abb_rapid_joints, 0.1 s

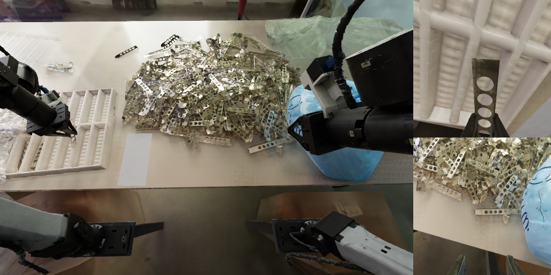R joints 30 63 76 -74 7 13, 217 -208 261, 47 13 -87, 27 -96 0, 40. L joints 21 105 79 -67 2 -1, 303 422 86, -4 -5 -100, 38 -92 3, 17. Camera 54 -7 568, 42 -1 -91, -2 -100 0
T_ROB_R: MoveAbsJ [30.4,62.6,75.6,-74.4,7.3,13.0], vmax, fine, tool0;
T_ROB_R: g_MoveTo 40.1;
T_ROB_L: MoveAbsJ [21.1,105.2,79.4,-67.2,1.7,-1.1], vmax, fine, tool0;
T_ROB_L: g_MoveTo 17.0;

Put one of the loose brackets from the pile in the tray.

T_ROB_R: g_MoveTo 40.5;
T_ROB_L: MoveAbsJ [27.5,106.7,80.0,-66.4,-0.4,15.2], vmax, fine, tool0;
T_ROB_L: g_MoveTo 2.0;
